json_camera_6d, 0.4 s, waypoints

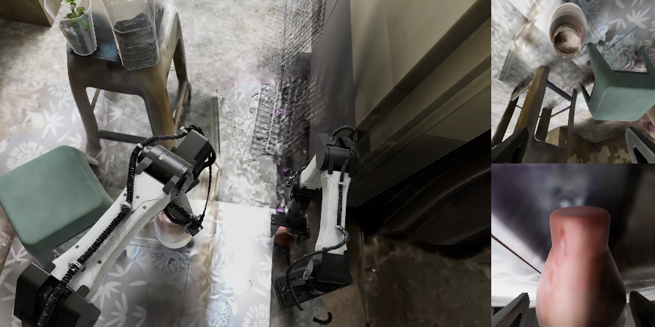R 142 267 1243, -23 79 57, 97 24 5, 94. L -192 67 787, -32 19 93, -73 57 -37, 94. Camera 1244, 16 -37 -91
{"right": {"position": [0.142, 0.267, 1.243], "rotation": [0.093, -0.566, 0.819, 0.970, 0.239, 0.054], "gripper": 0.094}, "left": {"position": [-0.192, 0.067, 0.787], "rotation": [0.602, 0.797, 0.049, -0.730, 0.574, -0.372], "gripper": 0.094}}

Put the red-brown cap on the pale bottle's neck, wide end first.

{"right": {"position": [0.142, 0.264, 1.252], "rotation": [0.093, -0.608, 0.788, 0.970, 0.235, 0.067], "gripper": 0.094}, "left": {"position": [-0.192, 0.067, 0.787], "rotation": [0.602, 0.797, 0.049, -0.730, 0.574, -0.371], "gripper": 0.094}}
